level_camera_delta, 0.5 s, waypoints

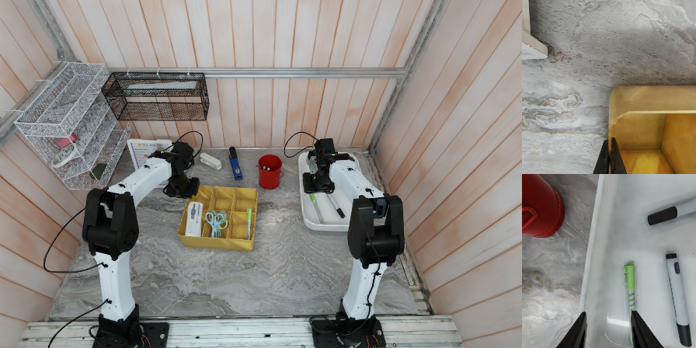R 181 776 570, -13 93 34, 99 10 13, 41. L -266 804 559, 2 98 19, 100 -1 -8, 3. Camera 878, 0 77 64, 100 0 0

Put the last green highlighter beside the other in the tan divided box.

R530529513479492503501 L499504494498501502497
